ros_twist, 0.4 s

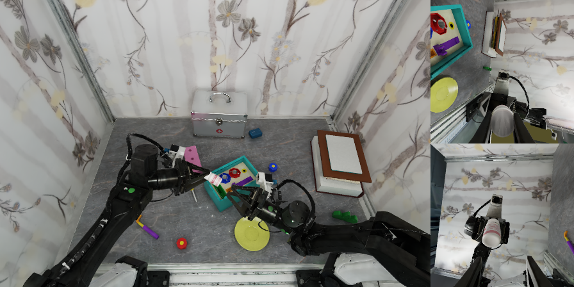R 203 2 237, 47 86 17, 8 15 -99, 51. L 242 87 275, 28 -92 -28, 7 -27 96, 25. Camera -127 59 881, 63 -1 -78, -1 -100 0

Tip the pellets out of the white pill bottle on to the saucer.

right_twist: {linear: {x: 0.024, y: 0.048, z: 0.056}, angular: {x: 0.06, y: -0.10, z: 0.02}}
right_gripper: {position: 0.052}
left_twist: {linear: {x: 0.000, y: 0.000, z: 0.000}, angular: {x: 0.00, y: 0.00, z: 0.00}}
left_gripper: {position: 0.000}
